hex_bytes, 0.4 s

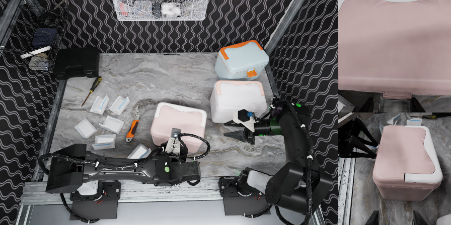R 224 688 286, -87 48 13, 16 0 99, 39. L 25 761 248, 11 63 77, 98 4 -18, 46. Camera 897, 1 89 46, 100 -1 0

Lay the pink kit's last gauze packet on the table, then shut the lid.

80080080080080080096F8E580F5687EB7E47DC845
